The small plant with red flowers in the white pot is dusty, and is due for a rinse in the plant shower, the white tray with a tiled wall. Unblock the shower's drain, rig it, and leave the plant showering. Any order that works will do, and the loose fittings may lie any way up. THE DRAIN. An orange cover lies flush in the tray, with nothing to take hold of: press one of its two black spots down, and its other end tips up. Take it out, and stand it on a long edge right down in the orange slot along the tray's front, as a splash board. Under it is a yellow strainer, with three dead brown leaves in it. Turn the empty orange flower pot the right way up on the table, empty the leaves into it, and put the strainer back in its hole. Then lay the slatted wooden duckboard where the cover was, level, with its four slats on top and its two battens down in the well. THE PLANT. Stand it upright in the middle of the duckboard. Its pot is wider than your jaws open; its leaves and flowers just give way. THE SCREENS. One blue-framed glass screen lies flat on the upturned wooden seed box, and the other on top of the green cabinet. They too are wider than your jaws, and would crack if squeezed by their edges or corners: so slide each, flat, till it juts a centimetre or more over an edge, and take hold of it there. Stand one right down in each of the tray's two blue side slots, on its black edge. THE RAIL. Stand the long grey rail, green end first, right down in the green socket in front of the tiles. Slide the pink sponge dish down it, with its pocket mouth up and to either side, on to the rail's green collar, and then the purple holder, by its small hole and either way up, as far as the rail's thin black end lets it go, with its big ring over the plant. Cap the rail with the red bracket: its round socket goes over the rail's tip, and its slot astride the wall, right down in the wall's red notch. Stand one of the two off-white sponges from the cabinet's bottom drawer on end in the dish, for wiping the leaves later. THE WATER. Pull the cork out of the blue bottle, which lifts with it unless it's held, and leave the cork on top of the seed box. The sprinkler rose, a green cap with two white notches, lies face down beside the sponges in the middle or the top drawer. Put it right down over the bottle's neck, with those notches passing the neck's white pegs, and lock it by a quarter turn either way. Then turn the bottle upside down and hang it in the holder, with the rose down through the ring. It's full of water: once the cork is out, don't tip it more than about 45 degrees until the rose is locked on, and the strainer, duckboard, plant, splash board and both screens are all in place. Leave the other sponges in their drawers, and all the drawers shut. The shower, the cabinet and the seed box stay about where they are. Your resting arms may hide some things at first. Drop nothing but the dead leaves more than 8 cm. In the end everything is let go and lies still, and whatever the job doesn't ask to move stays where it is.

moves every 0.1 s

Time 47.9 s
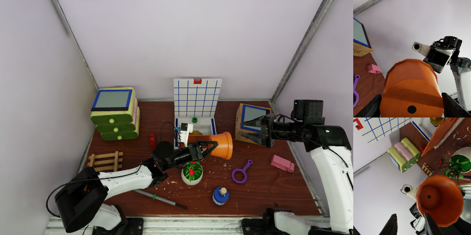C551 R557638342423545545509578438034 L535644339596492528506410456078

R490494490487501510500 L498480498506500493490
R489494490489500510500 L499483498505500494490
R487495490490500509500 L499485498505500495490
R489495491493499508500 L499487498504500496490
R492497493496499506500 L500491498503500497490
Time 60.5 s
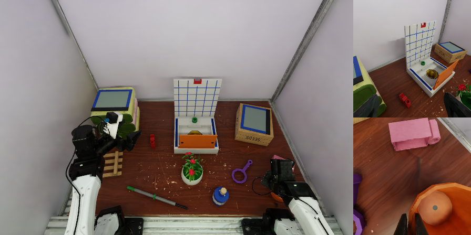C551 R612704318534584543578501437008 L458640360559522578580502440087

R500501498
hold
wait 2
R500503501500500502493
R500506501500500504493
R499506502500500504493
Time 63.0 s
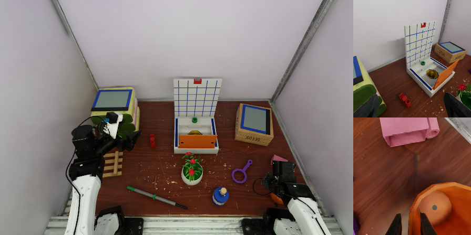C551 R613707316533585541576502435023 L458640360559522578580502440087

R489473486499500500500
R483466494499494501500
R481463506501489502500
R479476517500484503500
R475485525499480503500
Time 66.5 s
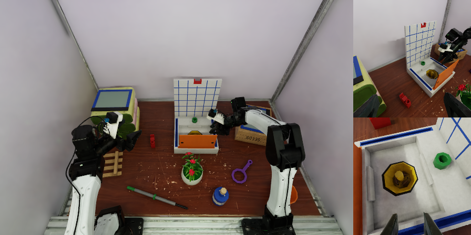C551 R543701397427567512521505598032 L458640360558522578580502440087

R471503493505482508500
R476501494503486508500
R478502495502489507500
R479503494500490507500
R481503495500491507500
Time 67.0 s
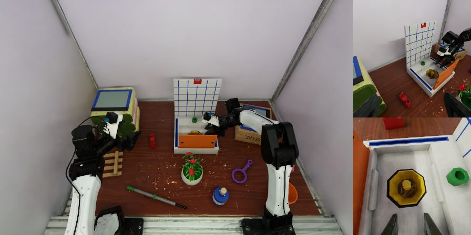C551 R537703396424565506510501600032 L458640360558522578580502440087

R482502496500492507500
R483502495499492506500
R482502495499492506500
R483501495499493506500
R486501494498494506500
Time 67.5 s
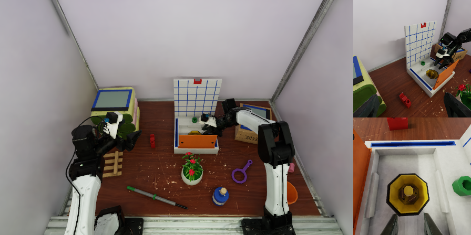C551 R533704396424565503504500600032 L458640360558522578580502440087

R489500495498495506500
R491499496498496506500
R491499496498496506500
R491499496498496506500
R492499496498497505500
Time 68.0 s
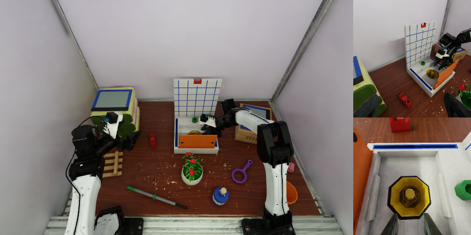C551 R532704396422563502502500600032 L458640360558522578580502440087

R494499497498498504500
R496498498
R498498499
hold
hold
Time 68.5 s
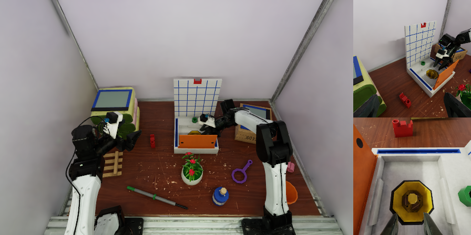C551 R530704395420560499500502600032 L458640360558522578580502440087

hold
R495506503501501499500
R489510505
R490511505
R489513505
R491512506
R492510507501503498500
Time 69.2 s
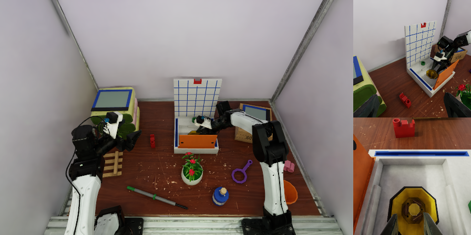C551 R525707395420559498499502600032 L458640361558522578580502440087

R495509506501503498500
R496510505501503498500
R497510506501503498500
R497511505501502498500
R497513503500502497500
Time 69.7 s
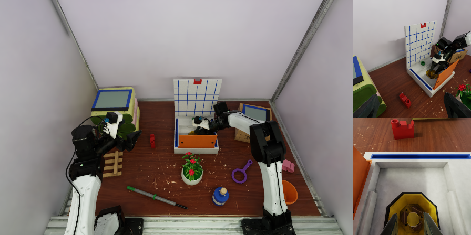C551 R522709395419559498499502600032 L458640361558522578580502440087

R496513502500502497500
R498510503501502497500
R500507504501502497500
R502507505501503497500
R503507505501503497500
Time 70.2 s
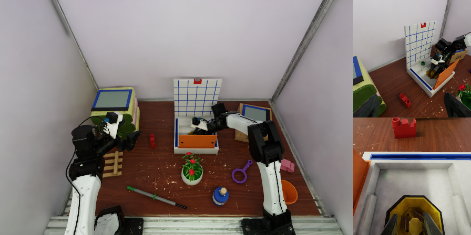C551 R520710394419559497498502600032 L458640361558522578580502440087

R503507505501503497500
R503506504501503497500
R503506503501502498500
R502505501
R502505499
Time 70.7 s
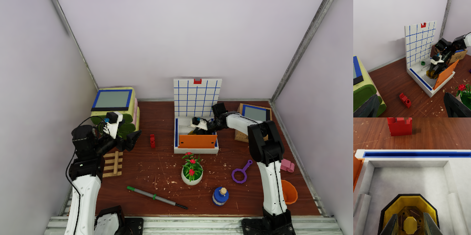C551 R521711396420560500500500600032 L458640361558522578580502440087

R501504499
R501502499
hold
hold
hold
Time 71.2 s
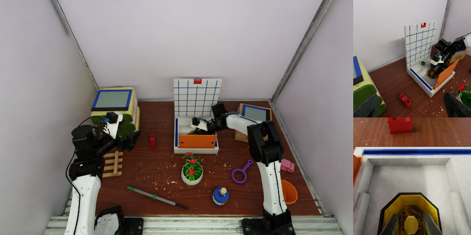C551 R521712396421561500500501600032 L458640361558522578580502440087

R500500499499500500475
R500499499499500500475
R500499500500500500489
R500500499499500500493
R500500499499500500492
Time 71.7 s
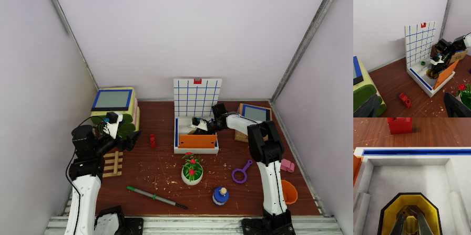C551 R521712396421561500500501600015 L458640361558522578580502440087

R500500499499500500492
R501490497
R502480495497500499490
R502470495497500499490
R501460496
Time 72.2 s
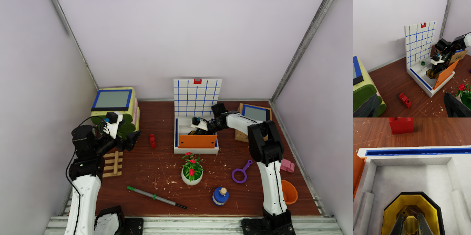C551 R521711395421562497500505600015 L458640361558522578580502440087

R513454499499502498490
R525449502500505496490
R525452503501505497490
R534458503502507495490
R541466502501508494490
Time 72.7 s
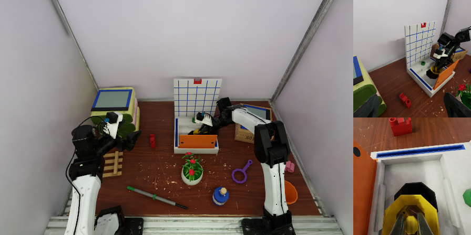C551 R529703394425566498506510599015 L458640361558522578580502440087

R546470499500509492490
R534473498501506494490
R533475492501505494490
R535476487500505493490
R540475482499506492490
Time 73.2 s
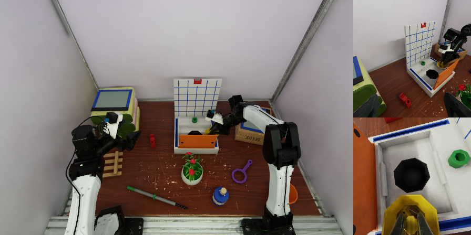C551 R544700392431572501518515597015 L458640361558522578580502440087

R529475487501504495490
R531474485501505495490
R532475480500504494490
R537475474498505493490
R537472471499505493490
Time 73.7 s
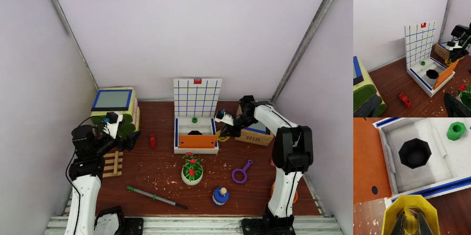C551 R558696386437577503527519595015 L458640361558522578580502440087

R538472469499506493490
R536474466499505493490
R533475465500504493490
R532476463501504493490
R531477463501504493490
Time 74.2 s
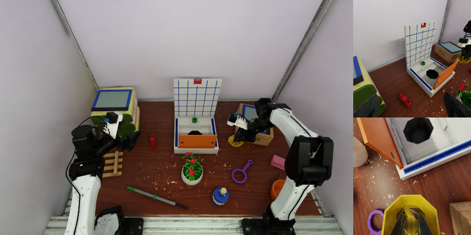C551 R572690373443582505537520591015 L458640361558522578580502440087

R531477462503504493490
R531478463504504493490
R531480463504504493490
R532482464505505493490
R532484463506505493490
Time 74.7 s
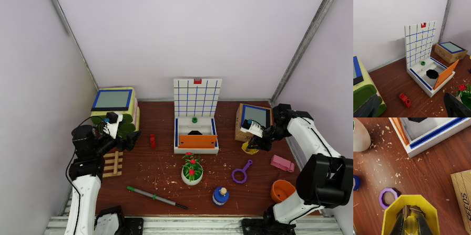C551 R585685360451586512546515587015 L458640361558522578580502440087

R531486463507505493490
R531488463508505492490
R531490464509505492490
R531493464508505491490
R531496465509506491490
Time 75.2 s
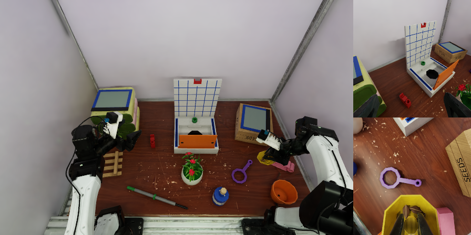C551 R597682347459588523557505582016 L458640361558522578580502440088

R531498466509506490490
R530500466509506489490
R530502468509506488490
R529505468509506487490
R530507469508506487490
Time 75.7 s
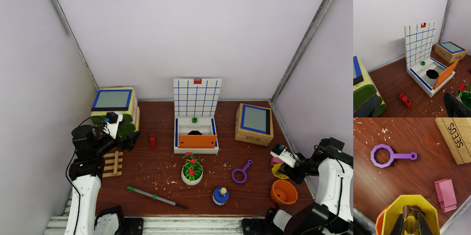C551 R612684331474590536570491571016 L458640361558522578580502440088

R529508469507506486490
R528510469506507486490
R527511469505507486490
R526512468503509485490
R526512468500510483490
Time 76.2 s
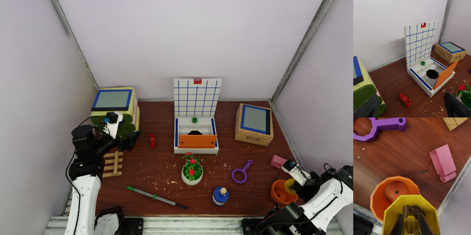C551 R623689316493590542580480557016 L458640361558522578580502440088

R518507477499506485490
R512501486494504483490
R508498492489505481490
R506496495486505477490
R507494494486508475490
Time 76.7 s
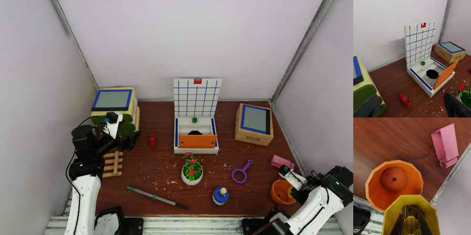C551 R624691312512594532575470559015 L458640361558522578580502440088

R510493493487511472490
R512491494488512471490
R512491495489512469490
R512490495490513469490
R511491494491512469490
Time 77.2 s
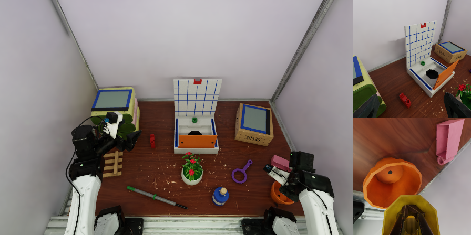C551 R620689315539591517562461568015 L458640361558522578580502440088

R511490493492512470490
R510490494493510470490
R509489495494509470490
R508489496494507471490
R507488498495505471490
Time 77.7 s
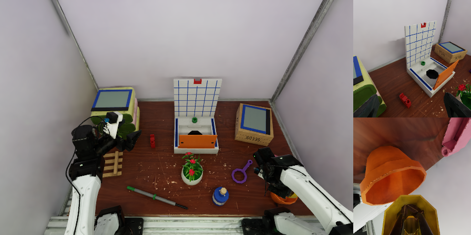C551 R618691315564577499551459575015 L458640361558522578580502440088

R506487499495504472490
R505486501495502472490
R504485503495501472490
R503484505495500473490
R502484507494499473490
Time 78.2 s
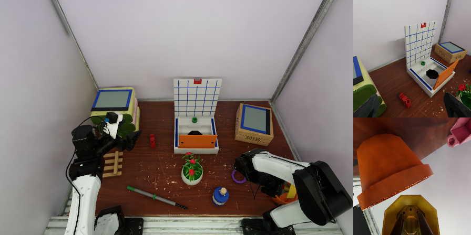C551 R617693315584552486540458581015 L458640361558522578580502440088

R502485507493498473490
R501486507492497476490
R501486507491496480490
R500486507491495482490
R501485507493495487490
